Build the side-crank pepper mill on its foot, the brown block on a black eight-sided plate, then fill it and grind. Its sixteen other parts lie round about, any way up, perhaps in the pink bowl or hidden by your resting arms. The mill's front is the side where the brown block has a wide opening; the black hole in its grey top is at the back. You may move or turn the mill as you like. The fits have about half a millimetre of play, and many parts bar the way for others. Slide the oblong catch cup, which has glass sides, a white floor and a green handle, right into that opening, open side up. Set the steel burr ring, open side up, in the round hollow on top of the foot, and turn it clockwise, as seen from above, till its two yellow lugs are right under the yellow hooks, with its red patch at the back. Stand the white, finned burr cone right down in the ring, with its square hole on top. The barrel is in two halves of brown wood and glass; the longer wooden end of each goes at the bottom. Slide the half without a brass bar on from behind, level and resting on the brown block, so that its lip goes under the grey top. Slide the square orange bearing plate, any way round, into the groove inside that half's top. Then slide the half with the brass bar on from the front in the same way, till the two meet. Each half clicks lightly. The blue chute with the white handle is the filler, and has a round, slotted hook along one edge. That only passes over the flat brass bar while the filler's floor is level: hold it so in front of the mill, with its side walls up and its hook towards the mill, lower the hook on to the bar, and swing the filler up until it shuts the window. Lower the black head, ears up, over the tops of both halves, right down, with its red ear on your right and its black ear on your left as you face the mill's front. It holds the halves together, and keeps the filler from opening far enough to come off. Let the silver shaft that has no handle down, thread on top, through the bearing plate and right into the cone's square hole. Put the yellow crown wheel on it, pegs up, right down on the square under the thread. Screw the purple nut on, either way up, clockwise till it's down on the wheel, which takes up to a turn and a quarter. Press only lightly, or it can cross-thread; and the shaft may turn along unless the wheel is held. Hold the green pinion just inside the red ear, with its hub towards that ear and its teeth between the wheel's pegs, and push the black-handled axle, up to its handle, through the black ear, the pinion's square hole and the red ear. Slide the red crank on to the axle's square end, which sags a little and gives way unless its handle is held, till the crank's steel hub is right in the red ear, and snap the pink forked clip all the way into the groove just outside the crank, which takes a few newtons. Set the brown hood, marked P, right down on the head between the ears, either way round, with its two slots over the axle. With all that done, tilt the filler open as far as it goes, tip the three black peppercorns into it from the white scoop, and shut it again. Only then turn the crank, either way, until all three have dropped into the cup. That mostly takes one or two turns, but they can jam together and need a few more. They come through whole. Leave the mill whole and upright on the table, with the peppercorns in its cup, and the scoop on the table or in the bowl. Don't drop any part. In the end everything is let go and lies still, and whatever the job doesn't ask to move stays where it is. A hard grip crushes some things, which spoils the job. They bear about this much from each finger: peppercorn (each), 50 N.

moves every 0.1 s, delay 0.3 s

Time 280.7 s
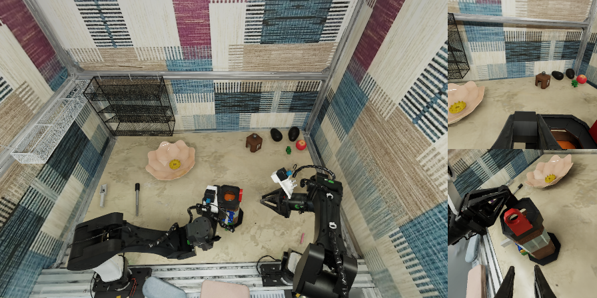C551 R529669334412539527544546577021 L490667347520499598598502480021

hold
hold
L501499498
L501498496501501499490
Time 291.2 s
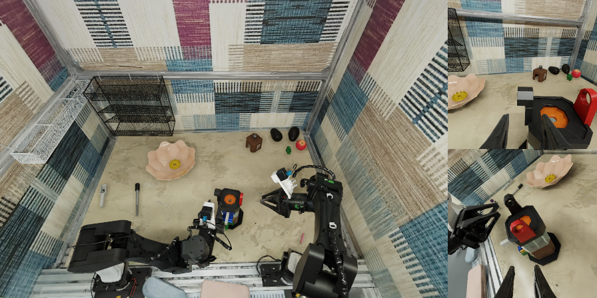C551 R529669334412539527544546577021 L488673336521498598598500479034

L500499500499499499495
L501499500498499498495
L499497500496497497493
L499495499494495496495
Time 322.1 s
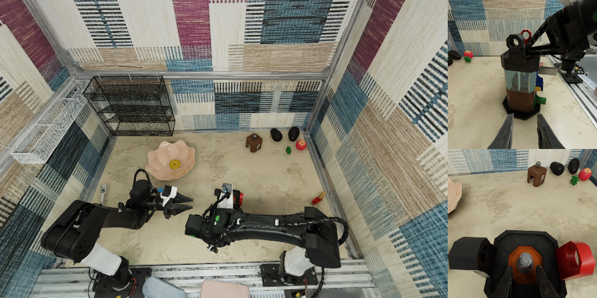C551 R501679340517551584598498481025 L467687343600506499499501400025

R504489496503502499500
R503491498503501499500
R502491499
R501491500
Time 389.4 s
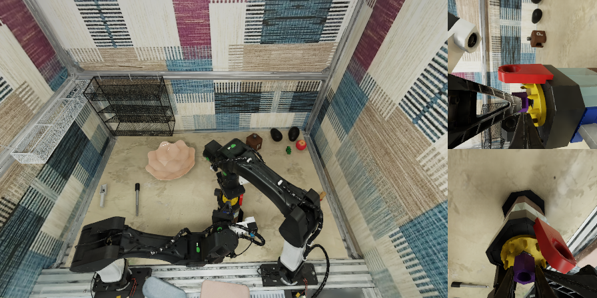C551 R502676342500600501536501407022 L502674337525518595500598482000

R498503498 L500506499
R499503499 L500506500
R499503499 L500506499
R500503499 L500506499
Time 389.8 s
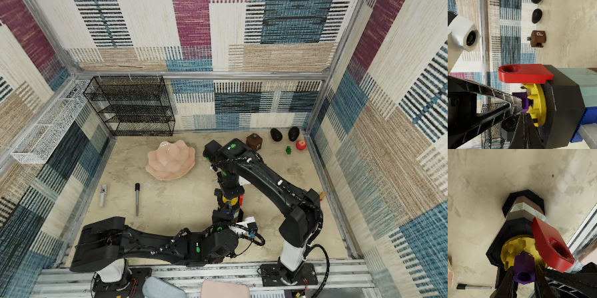C551 R502676342500600501533501406022 L502674337525518595500598482000

R500502499 L500506499
L500506499
L500506499
L500506499
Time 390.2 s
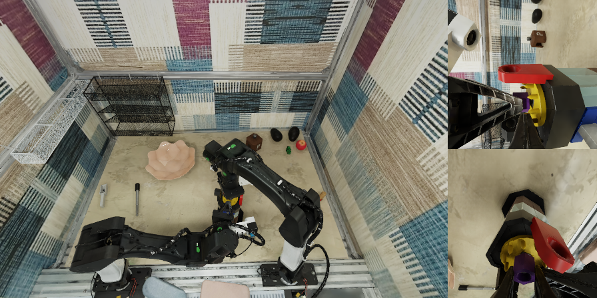C551 R502676342500600501531501405022 L502674337525518595500598482000

R501501501 L500506499
R501500501500501500500 L500506499
L500506499
L500506499
R500500501500500500514 L500506500
R500500501500500500513 L500506499
R501500500500500500507 L500506499
R502500499 L500506499
R503500498 L500506499
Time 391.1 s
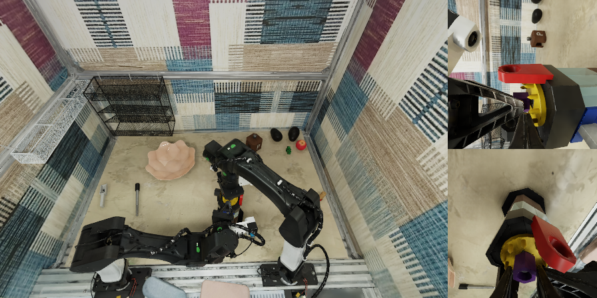C551 R501676342499600501531501405030 L502674337525518595500598482000

R503500498 L500506499
R502500497500491498500 L500506499
R501500496500482498500 L500506500
R502500497500463498500 L500506499
R503501497501446497500 L500506499
R503500498501433497500 L500506499
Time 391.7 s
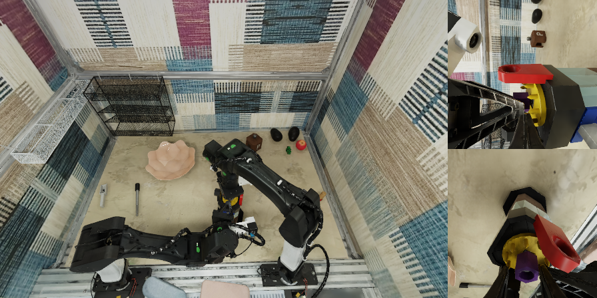C551 R501677342498600501535502406034 L502674337525518595500598482000

R504500498501425497500 L500506500
R503499499501434498500 L500506500
R503499499501446498500 L500506499
R503499499501465499500 L500506499
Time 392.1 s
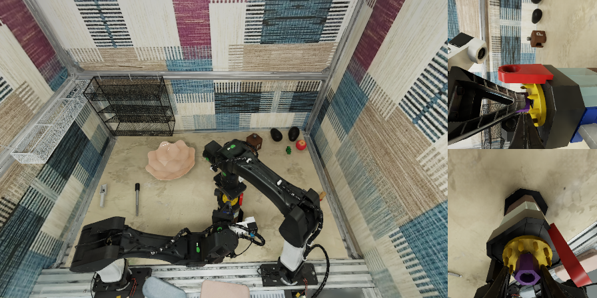C551 R501677342499600501572502431034 L502674337525518595500598482000

R502499499501479499500 L500506499
R502499499501488499500 L500506499
R501498500501493499500 L500506499
R502498500501496500500 L500506499
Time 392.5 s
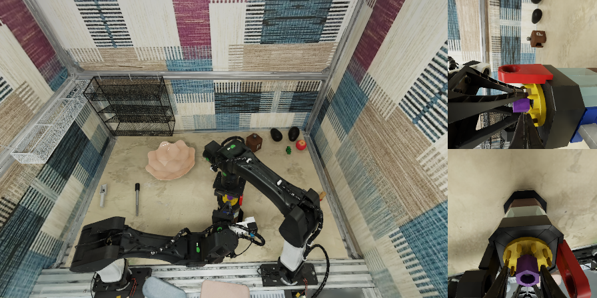C551 R502677341499600500596501474034 L502674337525518595500598482000

R502498501501497500500 L500506499
R502498500 L500506499
R501498500 L500506499
R501498500 L500506499
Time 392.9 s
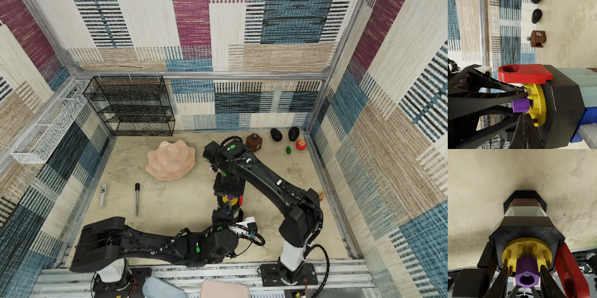C551 R502677341499600500598501478034 L502674337525518595500598482000

L500506500
L500506499
L500506499
L500506500
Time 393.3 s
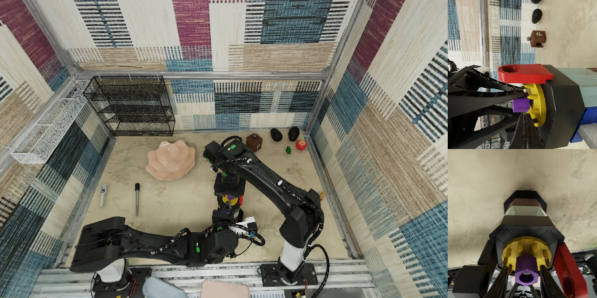C551 R502677341499600500598502480034 L502674337525518595500598482000

R500500501500500500495 L500506499
R500500501500500500495 L500506499
R500500500500506500495 L500506500
R499500500500511500495 L500506499
R499501501499526500495 L500506499
R499501501499538500495 L500506499
R499501501499551501495 L500506500
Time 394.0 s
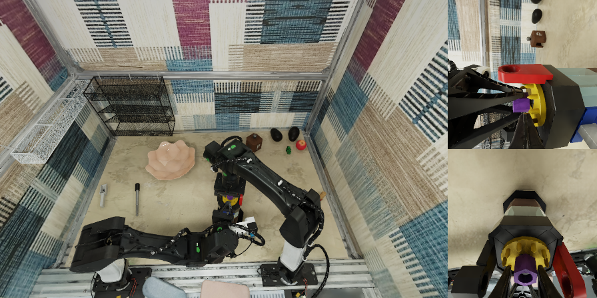C551 R502677341499600501598501479027 L502674337525518595500598482000

R499501501499560501495 L500506499
R499502502499562501495 L500506499
R498502501499561501495 L500506499
R499502501499550501508 L500506500
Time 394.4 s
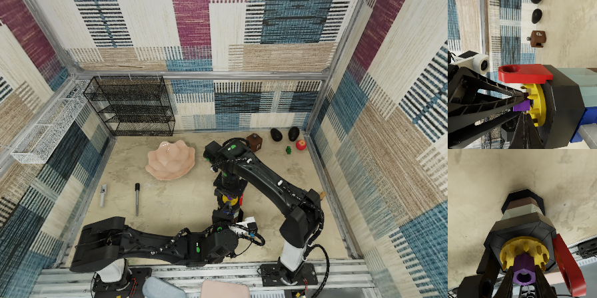C551 R502677341499600501585501448022 L502674336525518595500598481000

R499502501499540500500 L500506500
R499501501499526500500 L500506500
R499501501499516500500 L500506499
R500501501499509500500 L500506499
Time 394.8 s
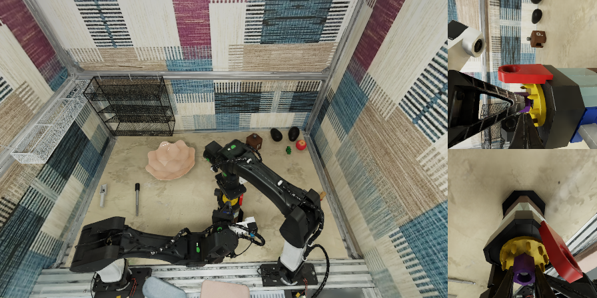C551 R502677342500600501544501410022 L502674336526518595500598481000

R499501500500506500500 L500506499
R499501500500504500500 L500506500
R499501500500504500500 L500506500
L500506499
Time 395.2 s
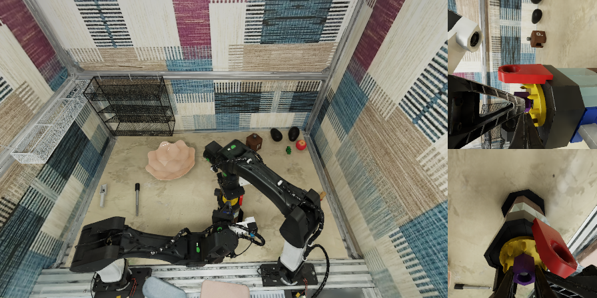C551 R502677342500600501534501406022 L502674336526518595500598481000

L500506500
L500506500
L500506499
L500506499
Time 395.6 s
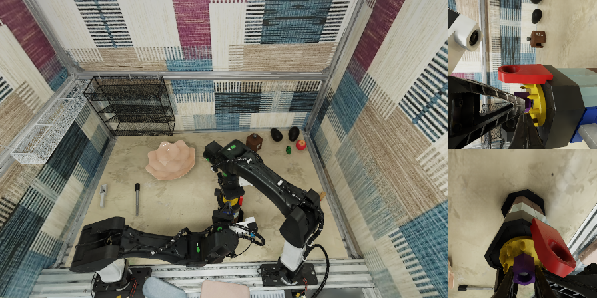C551 R502677342500600501531501405022 L502674336526518595500598481000

L500506499
L500506500
L500506499
R500500500 L500506499
L500506500
L500506499
R500500500500500500514 L500506499
R500500500500500500512 L500506500
R500500500500500500507 L500506500
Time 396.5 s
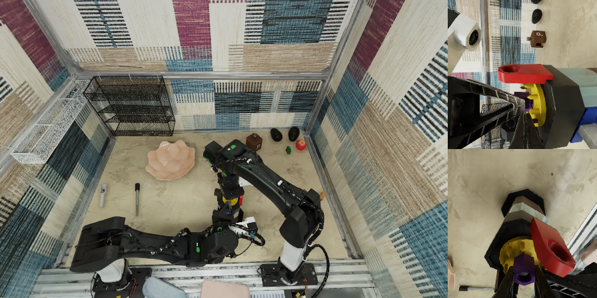C551 R502677342500600501530501405022 L502674336526518595500598481000

L500506500
L500506500
L500506500
R500500497499491500500 L500506500
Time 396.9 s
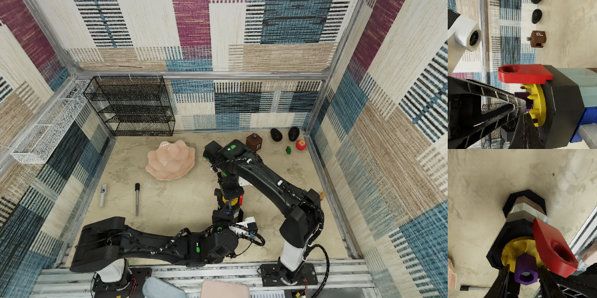C551 R502677343500600502530502405034 L502674336526518595500598481000

R499500497499482499500 L500506500
R499500497500463499500 L500506500
R499500497500447498500 L500506500
R499500497500432498500 L500506500
R500500497500424498500 L500506500
R500500498500434499500 L500506500
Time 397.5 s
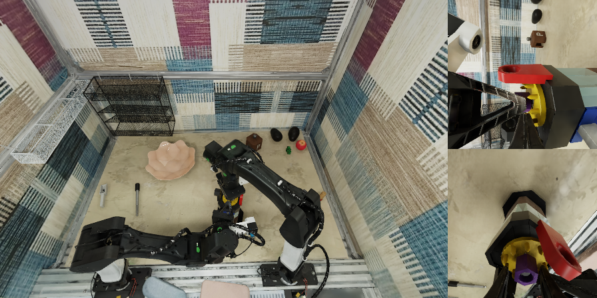C551 R502677342500600502547502412034 L502674336526518595500598481000

R500500499500446499500 L500506500
R500500500500465500500 L500506500
R500500500500479500500 L500506500
R499500500500488500500 L500506500
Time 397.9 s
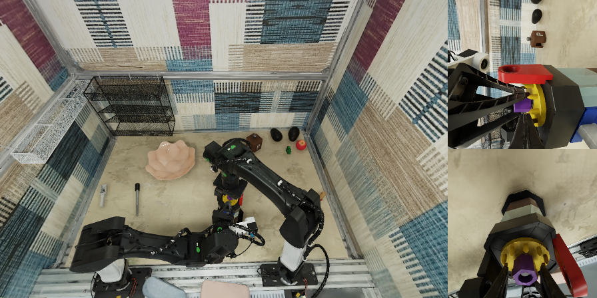C551 R502677341500600501590501456034 L502674336526518595500598481000

R499500500500493500500 L500506500
R500500500500496500500 L500506500
L500506500
L500506500
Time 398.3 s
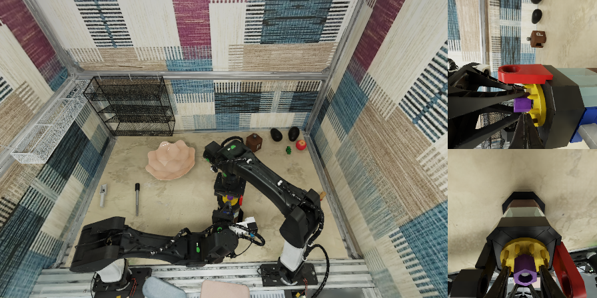C551 R502677341500600501597501476034 L502674336526518595500598481000

L500506500
L500506500
L500506500
L500506500
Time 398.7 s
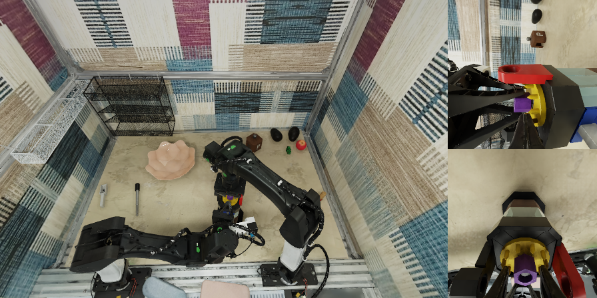C551 R502677341500600501598501479034 L502674336526518595500598481000

L500506500
L500506500
R499500500500500501495 L500506500
R499500500500500501495 L500506500
R499500500500506501495 L500506500
R499500500500511501495 L500506500
R499501500499526501495 L500506500
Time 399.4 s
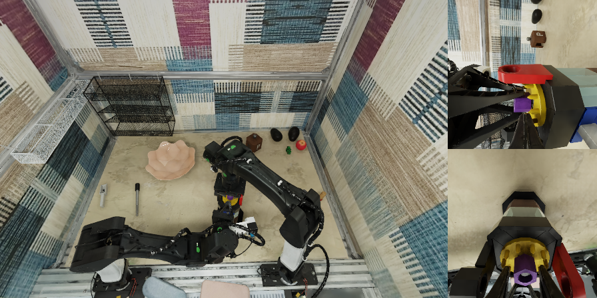C551 R502677341500600501598501479031 L502674336526518595500598481000

R499501500499538501495 L500506500
R498501500499551501495 L500506500
R497502500499559501495 L500506500
R497502500499560501495 L500506500
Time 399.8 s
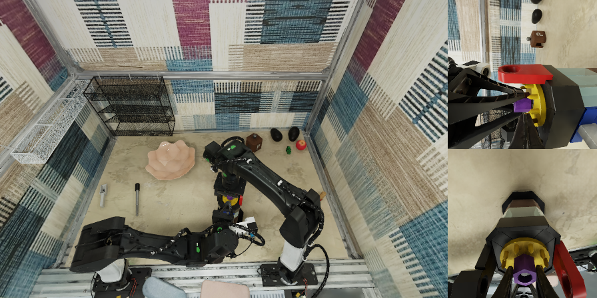C551 R502677341500600501595501468024 L502674336526518595500598481000

R497502500499559501495 L500506500
R498502500499549501508 L500506500
R498502500499539501500 L500506500
R498501499499525500500 L500506500
